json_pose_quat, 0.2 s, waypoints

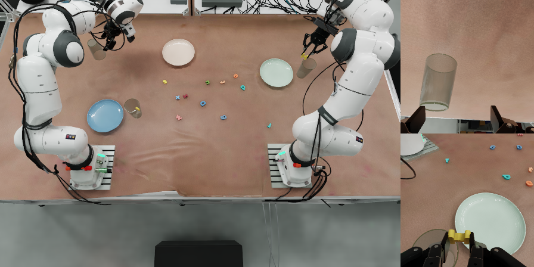R 537 -628 155, -51 45 -73, 66 75 1, 30. L 635 494 137, -18 69 -70, -97 -24 1, 89. Camera -276 -23 1193, 33 -2 -94, -2 -100 1
{"right": {"position": [0.537, -0.628, 0.155], "rotation": [0.343, -0.325, -0.871, -0.132], "gripper": 0.030}, "left": {"position": [0.635, 0.494, 0.137], "rotation": [0.237, -0.724, 0.570, 0.308], "gripper": 0.089}}

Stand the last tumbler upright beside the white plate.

{"right": {"position": [0.539, -0.637, 0.149], "rotation": [0.357, -0.323, -0.866, -0.134], "gripper": 0.015}, "left": {"position": [0.663, 0.511, 0.127], "rotation": [0.257, -0.707, 0.581, 0.312]}}
